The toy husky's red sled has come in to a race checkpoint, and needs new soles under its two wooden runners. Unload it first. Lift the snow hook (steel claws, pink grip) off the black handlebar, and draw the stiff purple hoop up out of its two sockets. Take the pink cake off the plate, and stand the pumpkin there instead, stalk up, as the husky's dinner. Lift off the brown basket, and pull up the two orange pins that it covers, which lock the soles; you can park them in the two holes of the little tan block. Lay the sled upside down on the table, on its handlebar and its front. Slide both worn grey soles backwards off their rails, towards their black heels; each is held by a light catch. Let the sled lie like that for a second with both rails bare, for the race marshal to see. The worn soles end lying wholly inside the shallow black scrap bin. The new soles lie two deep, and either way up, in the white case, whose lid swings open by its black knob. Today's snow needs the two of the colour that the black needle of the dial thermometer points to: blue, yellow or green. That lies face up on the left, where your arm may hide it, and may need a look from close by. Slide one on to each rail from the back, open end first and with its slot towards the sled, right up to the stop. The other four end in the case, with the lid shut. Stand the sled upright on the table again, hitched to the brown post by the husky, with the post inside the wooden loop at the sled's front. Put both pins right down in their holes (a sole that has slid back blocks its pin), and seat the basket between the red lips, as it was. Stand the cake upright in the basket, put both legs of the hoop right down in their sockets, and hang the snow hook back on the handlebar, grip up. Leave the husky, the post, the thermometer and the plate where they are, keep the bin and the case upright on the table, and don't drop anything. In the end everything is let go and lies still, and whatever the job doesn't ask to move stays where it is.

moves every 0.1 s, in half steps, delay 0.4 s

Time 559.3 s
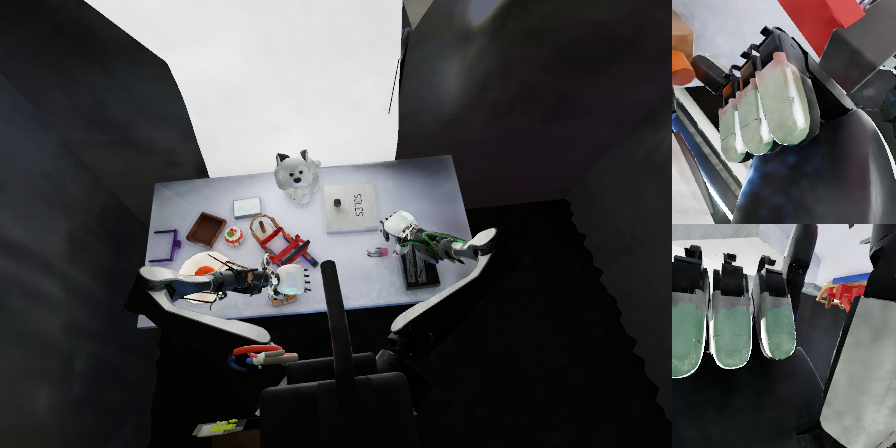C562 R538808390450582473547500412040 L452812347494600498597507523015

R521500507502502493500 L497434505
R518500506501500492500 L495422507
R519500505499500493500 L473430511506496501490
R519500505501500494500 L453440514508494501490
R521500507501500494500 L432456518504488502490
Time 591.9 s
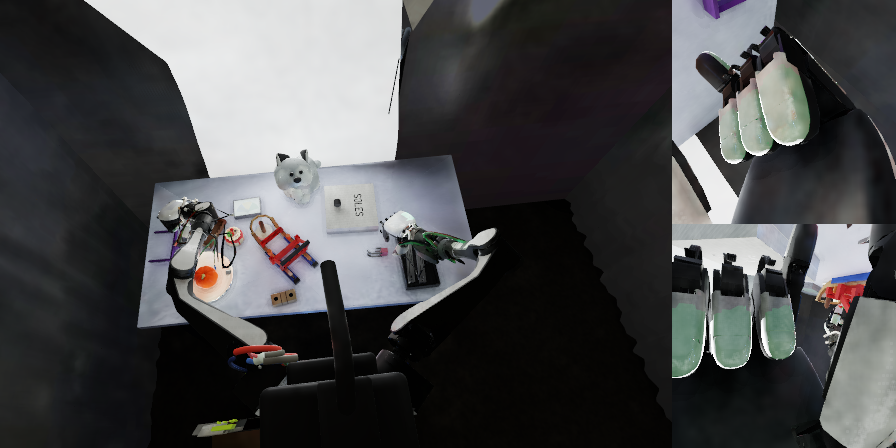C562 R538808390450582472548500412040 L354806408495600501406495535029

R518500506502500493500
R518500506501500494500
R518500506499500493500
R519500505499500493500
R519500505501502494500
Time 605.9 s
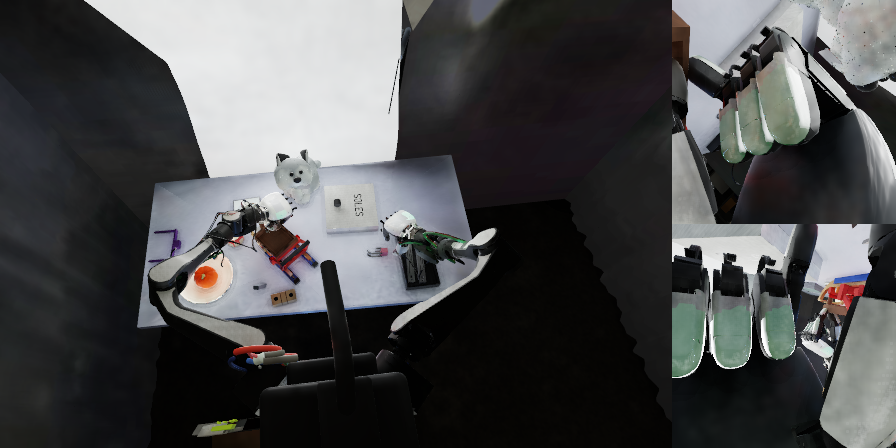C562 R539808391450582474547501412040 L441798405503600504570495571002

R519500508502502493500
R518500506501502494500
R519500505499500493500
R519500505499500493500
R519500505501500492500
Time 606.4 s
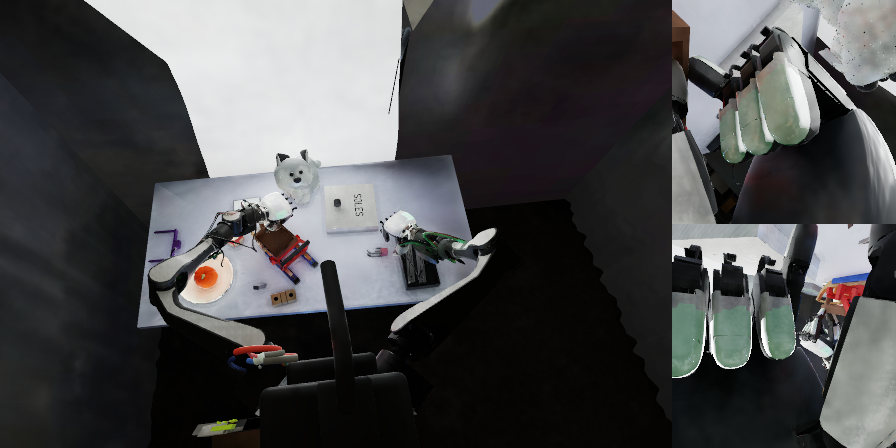C562 R539808391450582473548500412040 L441798405503600504570495571002

R518502506501500492500
R519502508501502494500
R521500507501502494500
R519500505499500493500
R519500505499500493500
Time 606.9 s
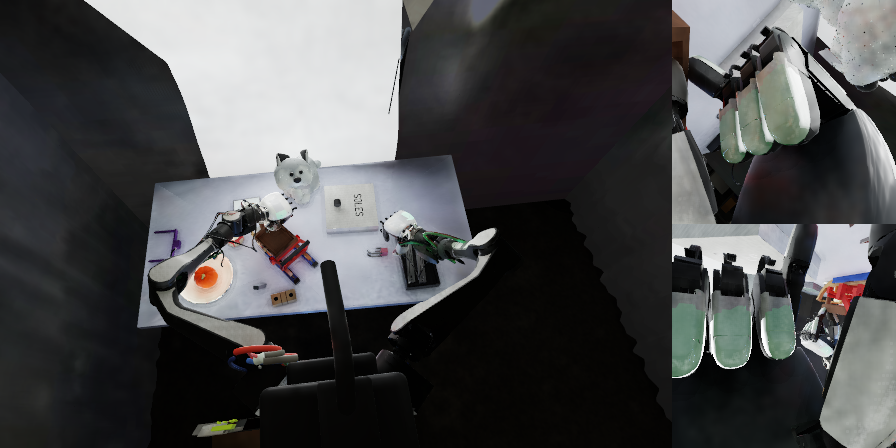C562 R538808391450582473548500412040 L441798405503600504570495571002

R518500506501500492500
R518502506501500492500
R518502506501502494500
R518500506501502494500
R519500505499500493500
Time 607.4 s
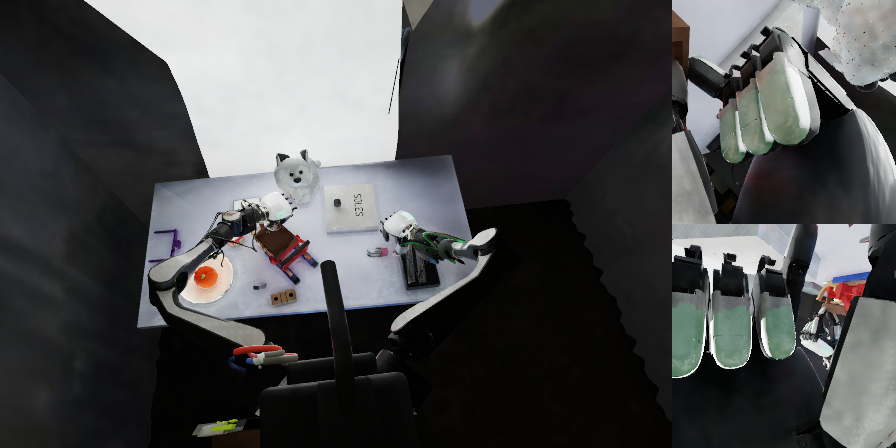C562 R538808390450582473548500412040 L441798405503600504570495571002

R519500505499500493500
R521500507501500492500
R521500507502500493500
R519502505501500494500
R519502505499502493500 L509508498498502501500
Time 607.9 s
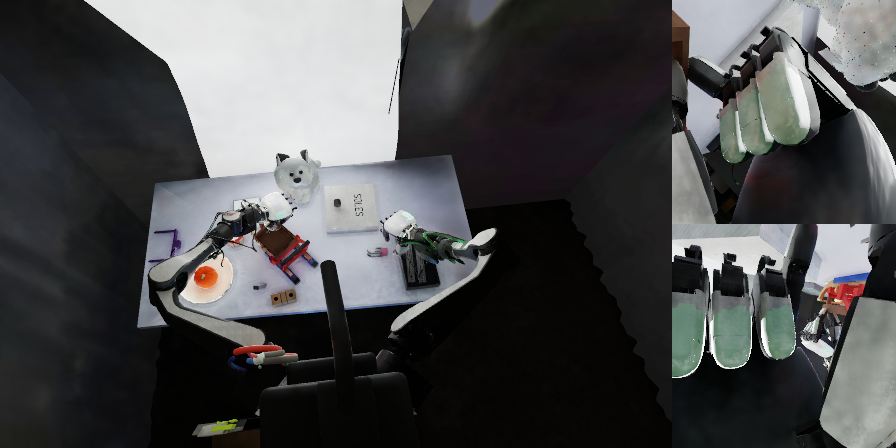C562 R538808391449582473547500412040 L441798405503600504570495571002

R519502505501502492500 L516516498498506501500
R518500506501500492500 L522520493498506501500
R518500506499500493500 L523522487
R519500505499500493500 L520520484
R518500506501500494500 L519518482
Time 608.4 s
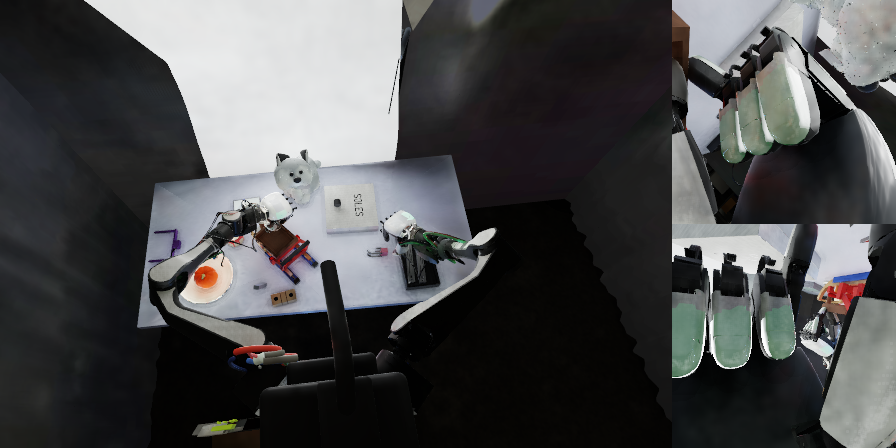C562 R539808391449582473547501412040 L441798406503600504571495571002

R518500506501500494500 L514512486
R518500506499500493500 L508506491
R519500505501502492500 L502502496
R521500507502502493500 L500508497
R518500506 L500514497
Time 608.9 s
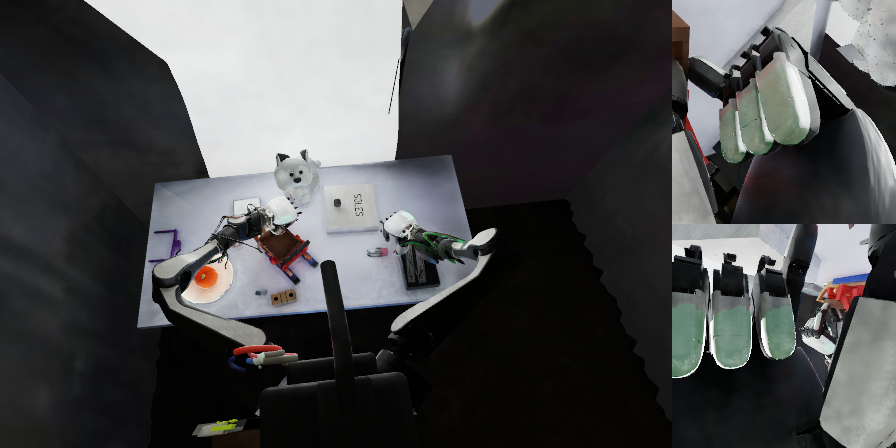C562 R539808390450582473547500412040 L445802404503600504572496569002

R518500506499500493500 L500516497
R519500505499500493500 L503516498
R519500505499500493500 L502516499
R518500506501500494500 L502516499
R518500506502500493500 L502512499
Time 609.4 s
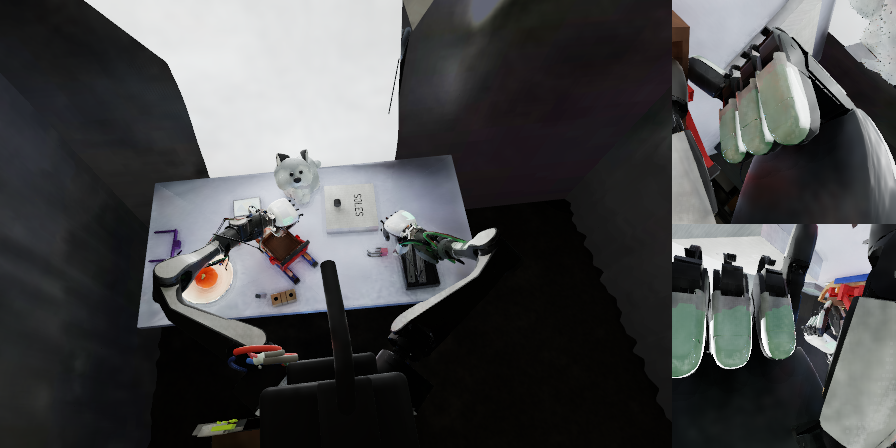C562 R539808391450582474547501412040 L445804403503600503572496569002

R519502505501500492500 L500508497
R519500505499500493500 L500506497
R518500506501500494500 L500506497
R519500508502500493500 L503506498
R519502505499502493500 L503506498
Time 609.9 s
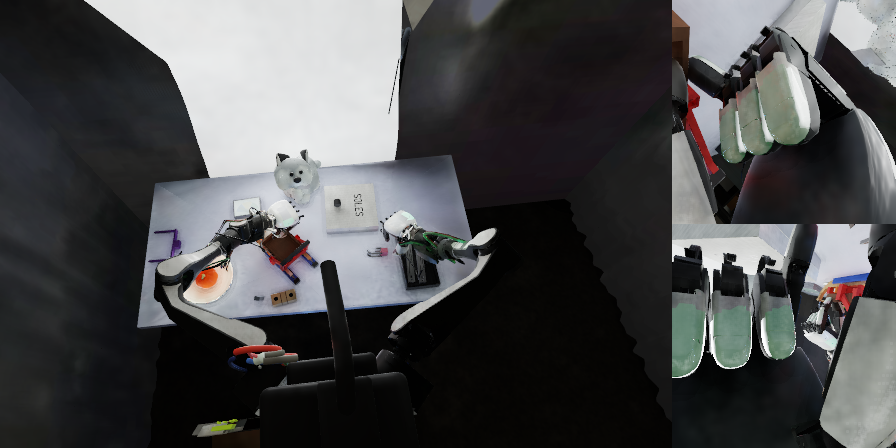C562 R539808391450582473547500412040 L446806403503600504572495569002

R519500505499502493500 L500506497
R518500506499500493500 L500506497
R518500506501500494500 L503506498
R521502507502500493500 L502506499
R519500505501502492500 L500506497
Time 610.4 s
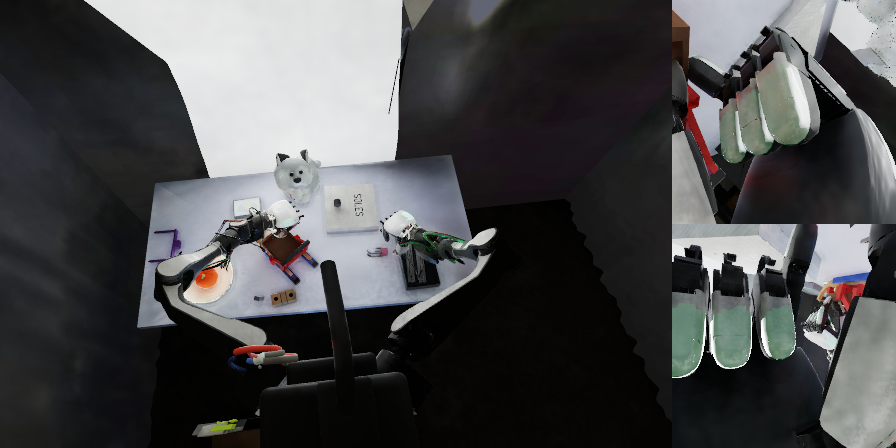C562 R538808391450582473548500412040 L446806403503600504572495569002

R519502505499502493500 L502506496
R518500506499500493500 L502506496
R519500505499500493500 L500506497
R519500505501500494500 L500506497
R518500506502500493500 L500506497
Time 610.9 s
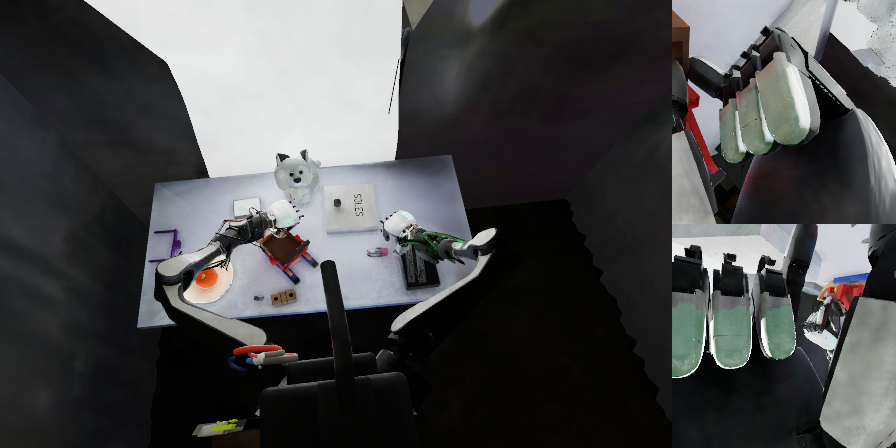C562 R539808391450582474547501412040 L446806403504600503572495569002

R518500506501500492500 L502506496
R518500506499502493500 L502506496
R521500507499502493500 L502506496
R519500508501500494500 L500506497
R518500506501500494500 L500506497
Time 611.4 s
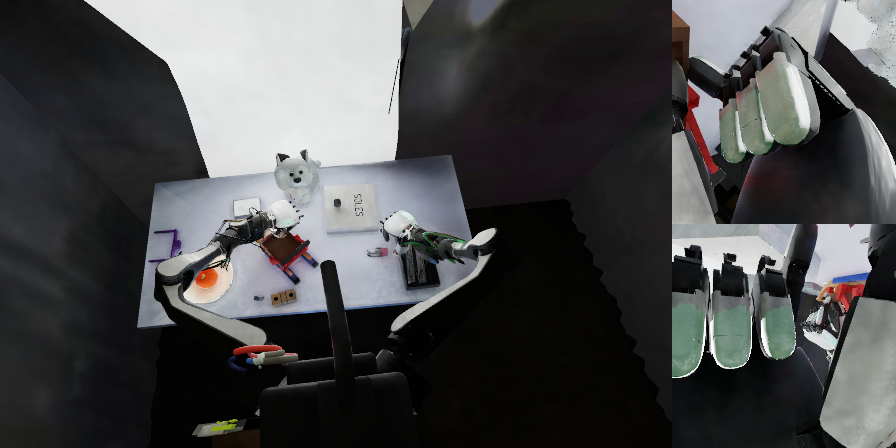C562 R539808391450582473548500412040 L446806403504600504572495569002

R519500505502500493500 L500506497
R519500505501500492500 L500506497
R518500506499500493500 L500506497
R519502508499502493500 L500506497
R519500508502502493500 L502506496
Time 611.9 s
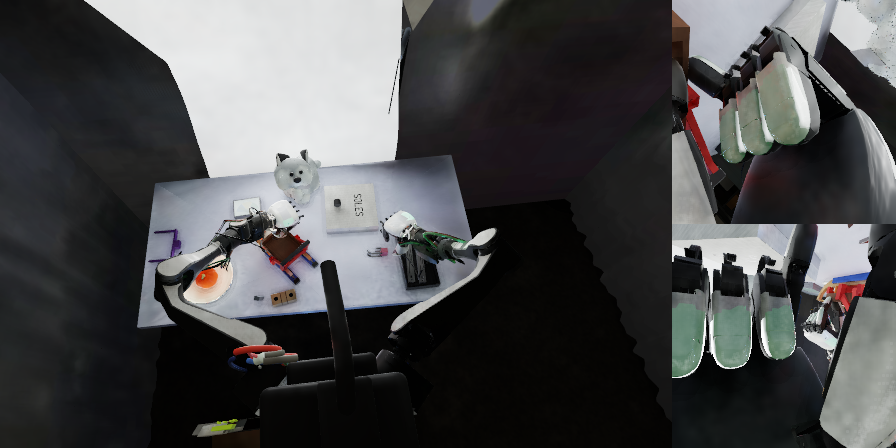C562 R538808390449582473547500412040 L446806403504600503572495569002

R518500506502500493500 L503506498
R519500505499500493500 L500506497
R519500505499500493500 L500506497
R519500505501500494500 L503506498
R518500506501500494500 L503506498
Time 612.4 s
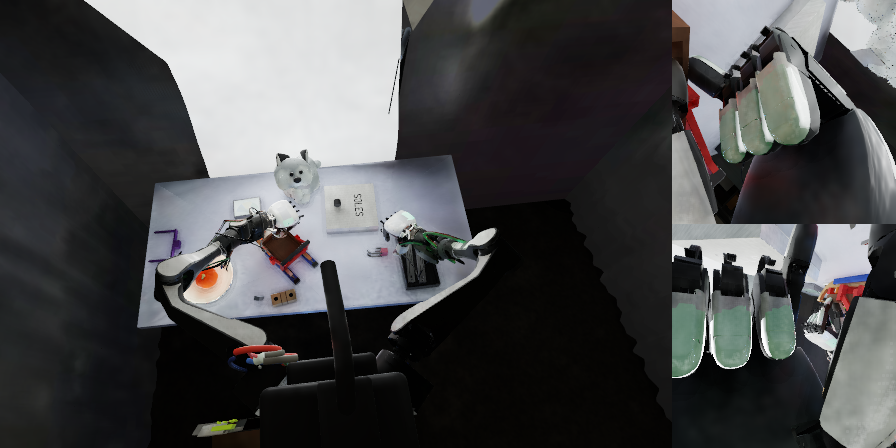C562 R539808391450582473547500412040 L446806403504600504572495569002

R519500508501500492500 L500506497
R521502507501502492500 L502506496
R519502505499502493500 L502506496
R518500506501500494500 L502504499
R518500506502500493500 L500506497
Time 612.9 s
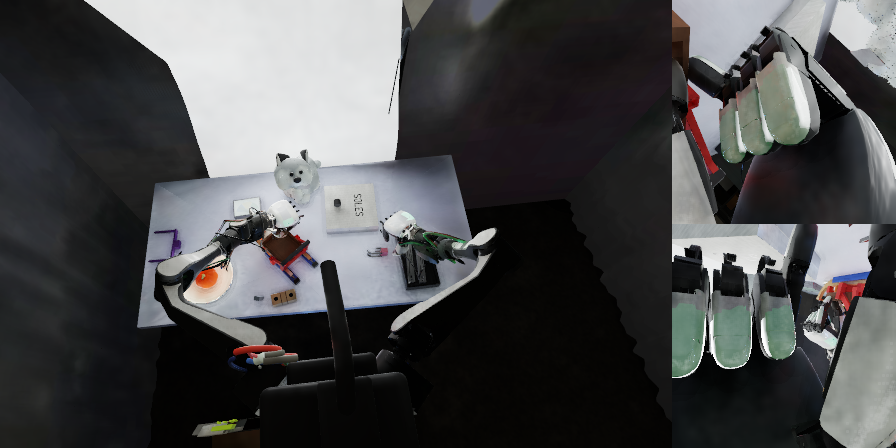C562 R538808390449582473548500412040 L446806403504600503572495569002

R519500505501500492500 L500506497
R518500506499500493500 L502506496
R518500506499500493500 L500504497
R519500505501502494500 L500504497
R518500506501502494500 L500506497
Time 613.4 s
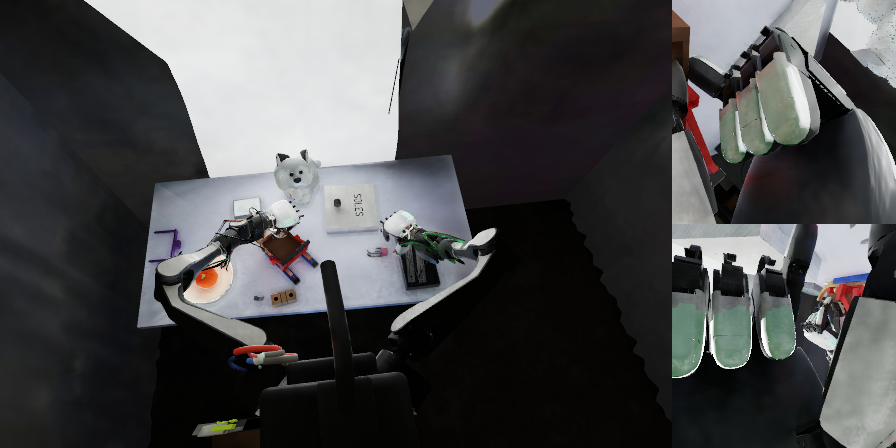C562 R539808391450582473547500412040 L446806403504600503572495569002

R518500506499500493500 L502506499
R519500505501500492500 L500506497
R521500507501500492500 L500504497
R521500507501500494500 L502504496
R519500508501502494500 L500506497
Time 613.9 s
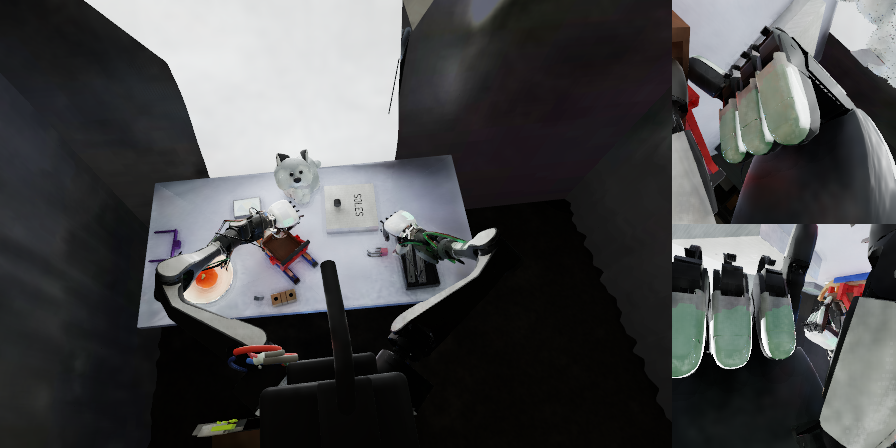C562 R538808391449582473547500412040 L446806403504600503572495569002

R519502505501502492500 L500506497
R519502505499500493500 L500506497
R518500506499500493500 L500506497
R519500508501500492500 L500506497
R519500505502500493500 L500506497
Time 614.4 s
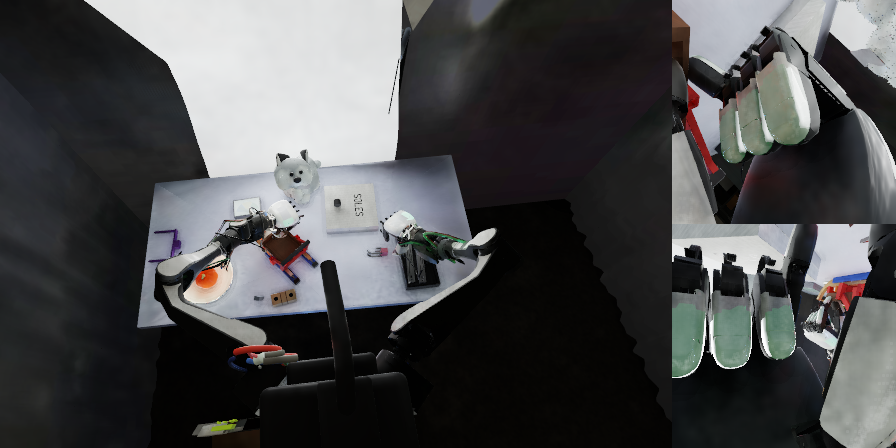C562 R539808391450582473547500412040 L446806403504600503572495569002

R518500506501500494500 L500506497
R518500506501500494500 L500504497
R519502505499502493500 L502506496
R519502505501502492500 L500506497
R519500505501500492500 L500506497
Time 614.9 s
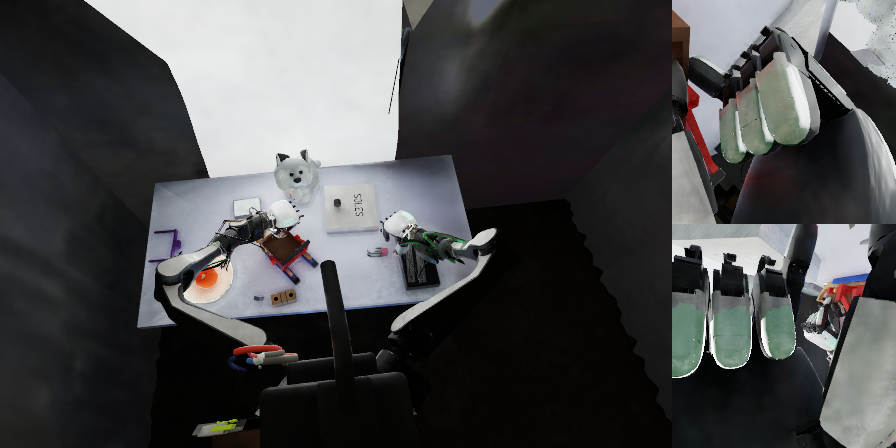C562 R538808391450582473547500412040 L446806403504600503572495569002

R518500506501500494500 L500506497
R519500505501500494500 L500504497
R519500505499500493500 L502506496
R519502505499500493500 L502504499
R518500506501500492500 L500504497
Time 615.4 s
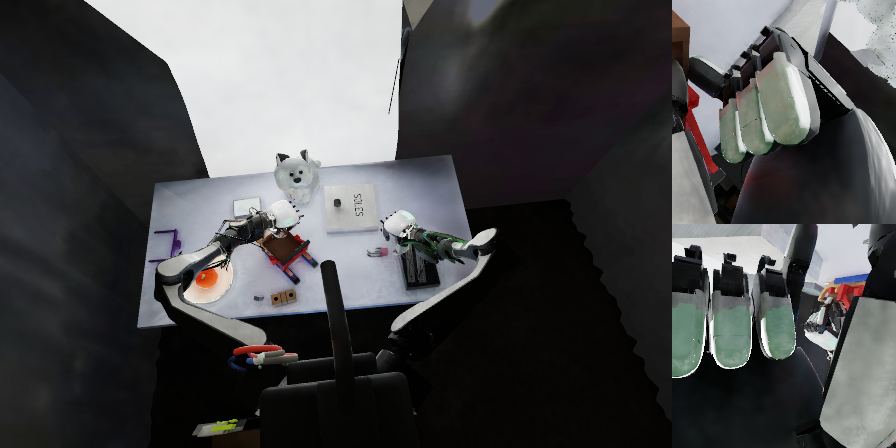C562 R539808391450582474547501412040 L446806403504600503572495569002

R518500506501502492500 L500504497
R519500505499502493500 L502504499
R518500506 L500504497
R518500506501500494500 L499504498
R521500507502500493500 L499504498
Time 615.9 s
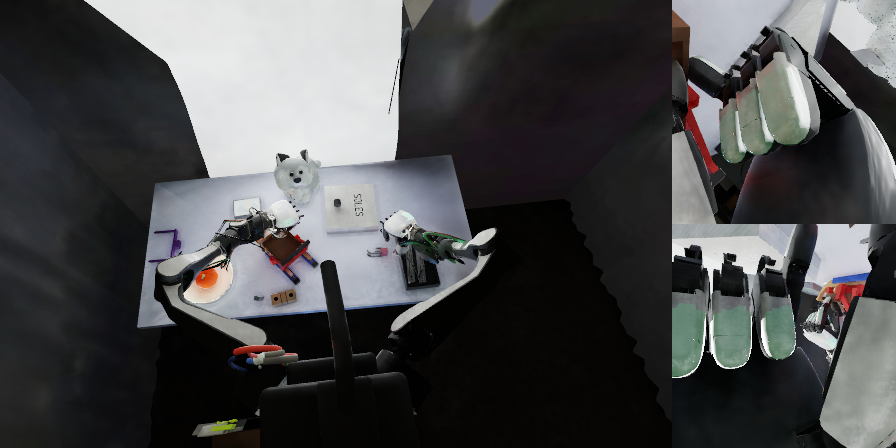C562 R539808391450582473548500412040 L446806403504600503572495569002

R519500505499500493500 L499504498
R518500506499500493500 L502504499
R518502506501500492500 L500504497
R518500506502500493500 L499504498
R518500506 L499504498
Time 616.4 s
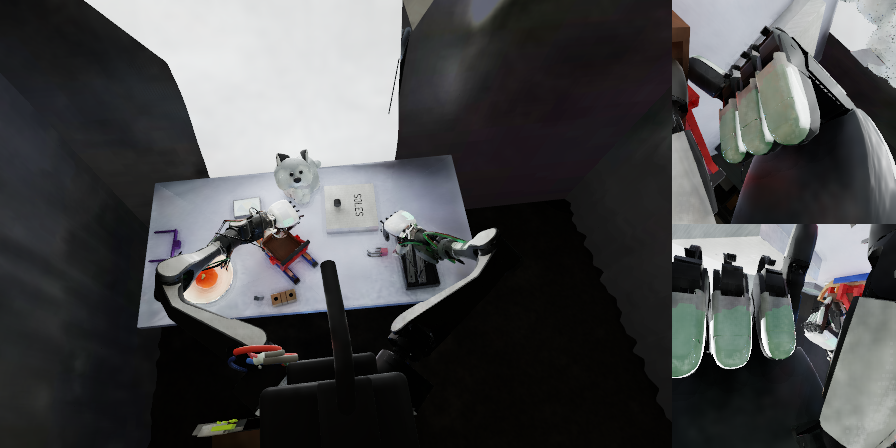C562 R538808391449582473547500412040 L446806403504600503572495569002

R519500505501502494500 L500504500
R519500505499502493500 L502504499
R519500505499500493500 L500504497
R518500506499500493500 L500504497
R521502507501500492500 L499504498
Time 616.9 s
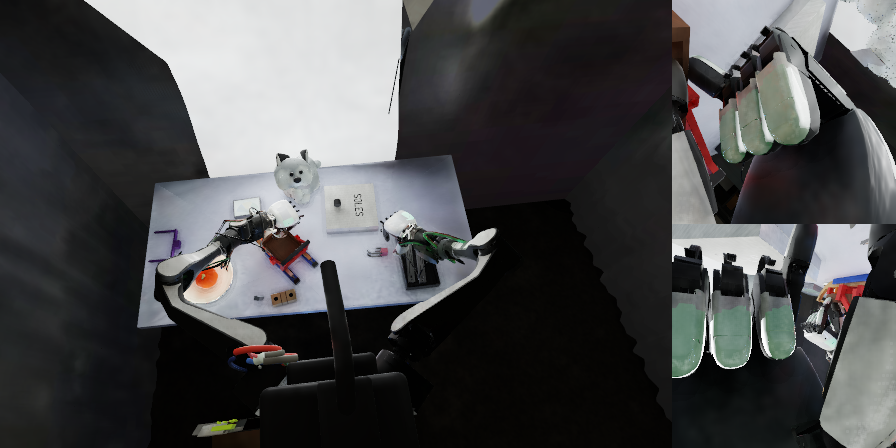C562 R539808391450582473547500412040 L446806403504600503572495569002

R519502505502500493500 L499504498
R518500506501500494500 L500504500
R518500506501500494500 L502504499
R521500507499500493500 L500504497
R519500505499502493500 L502504499
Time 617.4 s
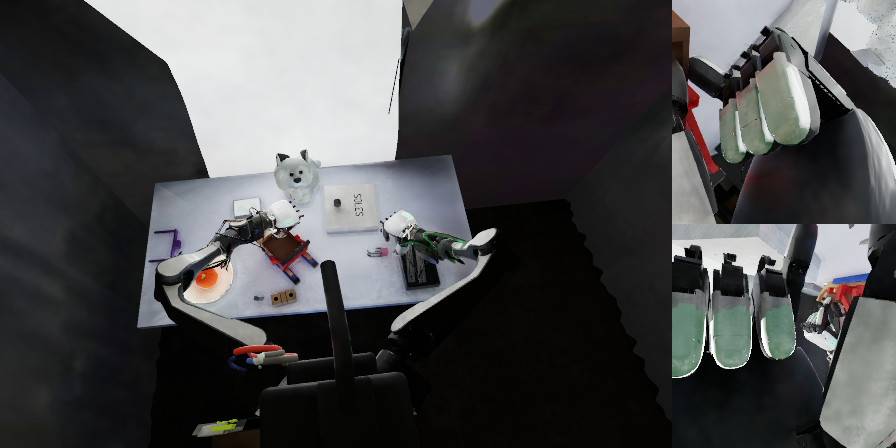C562 R539808391450582473547500412040 L446806403504600503572495569002

R521500507501502492500 L499504498
R518502506501500492500 L499504498
R518502506499500493500 L500504497
R519500505501500494500 L500504497
R518500506501500494500 L499504498
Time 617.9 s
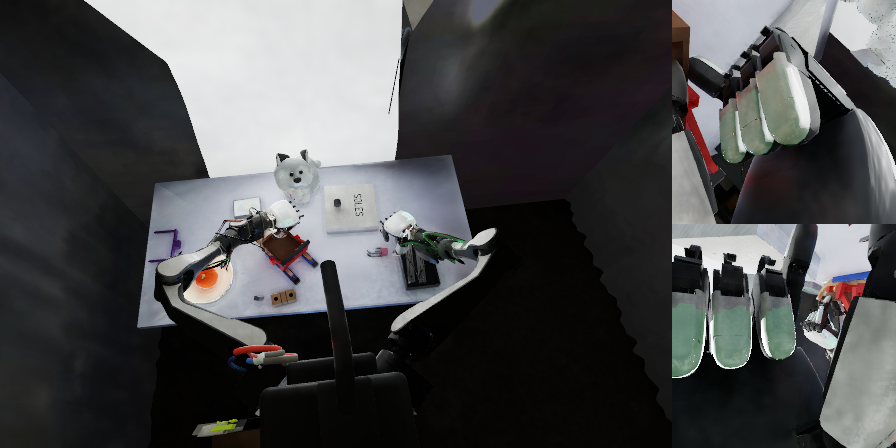C562 R538808390449582473548500412040 L446806403504600503572495569002

R519500505501500492500 L499504498
R519500505501502492500 L500504500
R519500508501502494500 L500504500
R519502505499500493500 L499504498
R519500505499500493500 L500504497
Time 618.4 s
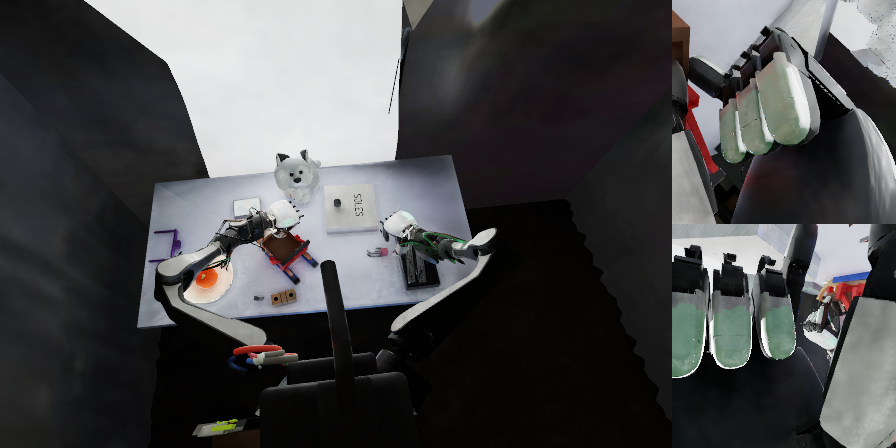C562 R538808390449582473548500412040 L446806403504600503572495569002

R518500506499500493500 L502504499
R519500508502500493500 L500504497
R519502505502500493500 L500504497
R519500505499502493500 L500504497
R519500505499502493500 L499504498
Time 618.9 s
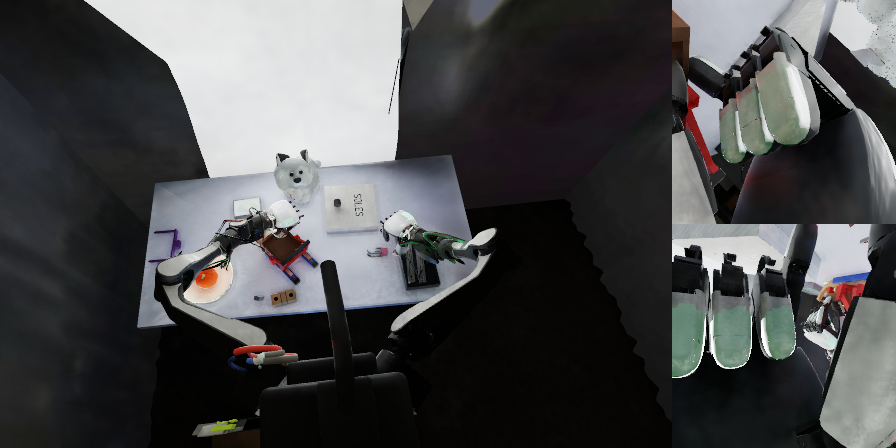C562 R538808390449582473547500412040 L446806403504600503572495569002

R519500508501500492500 L500504500498500501530
R518500506502500493500 L500504500498500501530
R518500506501500494500 L502504499500500500523
R519500505499500493500 L500496500502500499514
R521500507499500493500 L499498498500500500509
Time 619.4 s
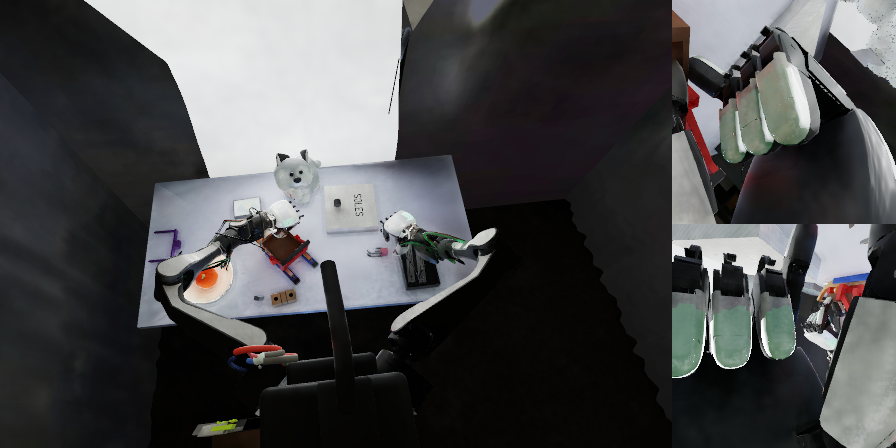C562 R539808391450582473547500412040 L446806403503600503572495569003

R519500508501502494500 L494500499498500501507
R518502506502502493500 L493500501498498501506
R519502505501500492500 L494500499500498500505
R518500504499500493500 L494500499500498500505
R519500505499500493500 L492474499500498500505
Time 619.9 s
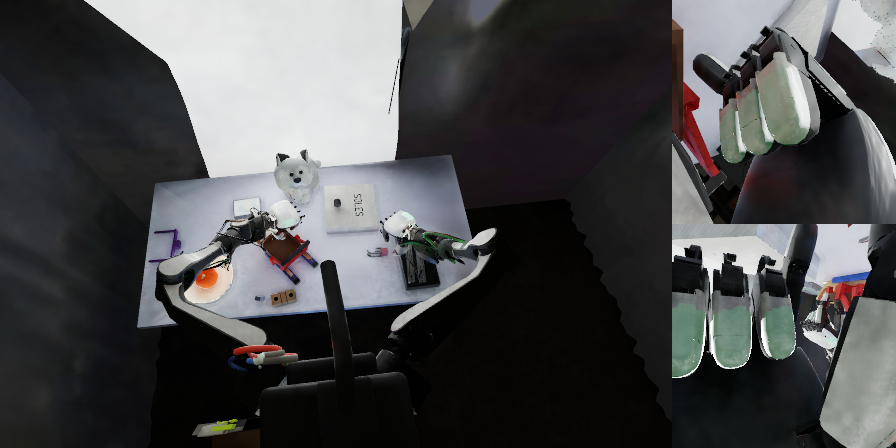C562 R538808390449582473548500412040 L446807403503600504573495569022

R519500508501500494500 L490448497
R519500508501500492500 L476432501502494499511
R519500505501500492500 L459424512502488496510
R519502505499502493500 L433438512500480497522
R518500506501502494500 L420446512500476497520
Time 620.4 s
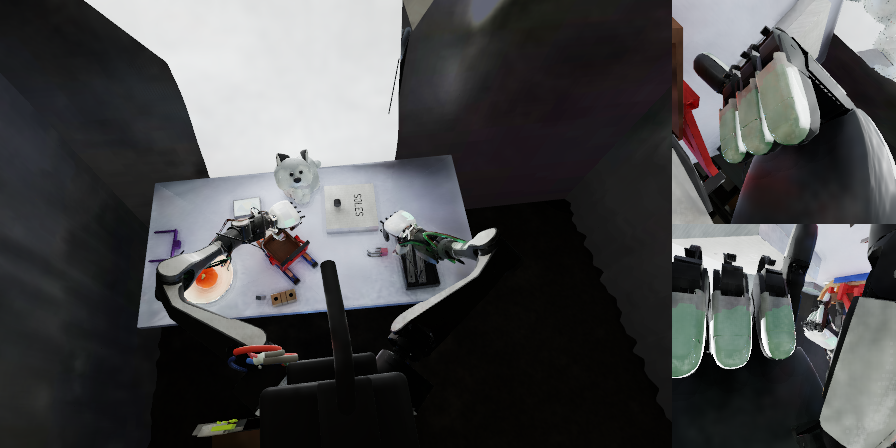C562 R538808391449582473547500412040 L446807402502600502572497569024

R519500508501500494500 L425454508499478496515
R521500507501500492500 L424458507499478496524
R521500507501500492500 L420462505496476495522
R518500506501502494500 L420466505496476495517
R518500506501500494500 L414470507498476497526
